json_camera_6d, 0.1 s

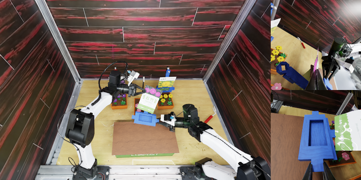R 136 181 785, -89 4 45, 15 -91 38, 20. L 51 6 791, 99 11 2, -1 25 -97, 3. Camera 914, 0 -63 -78
{"right": {"position": [0.136, 0.181, 0.785], "rotation": [-0.427, -0.407, -0.808, 0.147, -0.912, 0.382], "gripper": 0.020}, "left": {"position": [0.051, 0.006, 0.791], "rotation": [0.114, -0.962, -0.249, -0.011, 0.249, -0.968], "gripper": 0.003}}

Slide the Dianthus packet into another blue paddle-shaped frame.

{"right": {"position": [0.136, 0.174, 0.782], "rotation": [-0.421, -0.390, -0.819, 0.158, -0.920, 0.358], "gripper": 0.008}, "left": {"position": [0.061, 0.015, 0.789], "rotation": [0.105, -0.969, -0.222, 0.003, 0.224, -0.975], "gripper": 0.000}}
